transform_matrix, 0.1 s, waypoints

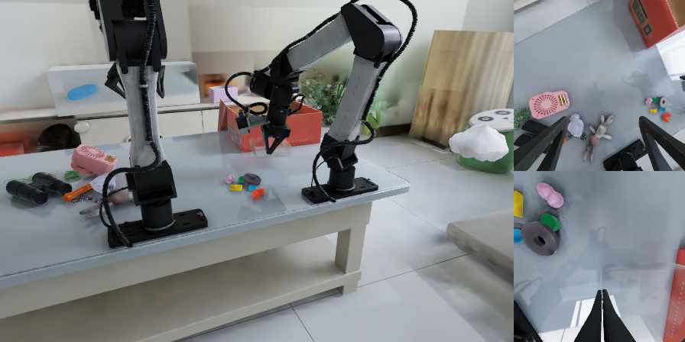R 207 -121 63, 13 16 -98, 98 -18 10, 2. L 305 203 232, 34 -28 -90, -49 -87 8, 94. Camera -644 272 396, 85 -35 -39, -38 -92 0
right matrix: 0.165 0.978 0.125 0.207 0.970 -0.184 0.158 -0.121 0.177 0.095 -0.980 0.063; gripper: 0.002
left matrix: 0.802 -0.490 0.341 0.305 -0.411 -0.868 -0.279 0.203 0.433 0.083 -0.898 0.232; gripper: 0.094

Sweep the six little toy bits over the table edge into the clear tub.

right matrix: 0.230 0.966 0.116 0.188 0.958 -0.246 0.146 -0.102 0.169 0.078 -0.983 0.069; gripper: 0.000
left matrix: 0.730 -0.607 0.313 0.307 -0.496 -0.786 -0.369 0.181 0.470 0.114 -0.875 0.222
